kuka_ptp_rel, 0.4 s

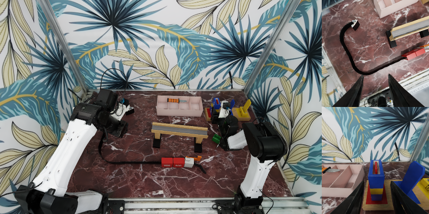R joints 2 112 37 70 4 0, 483 -290 116, 99 -1 -11, -1 -100 0, 53. L joints -16 74 83 -75 3 9, 268 221 246, 36 -16 -92, -43 -90 -1, 52. Camera -116 55 865, 63 -1 -77, -1 -100 1

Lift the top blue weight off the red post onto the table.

R: PTP_REL {A1 -0.23, A2 3.22, A3 5.37, A4 -1.88, A5 -0.33, A6 -0.11}
R: GRIP(51.8)
L: GRIP(51.8)
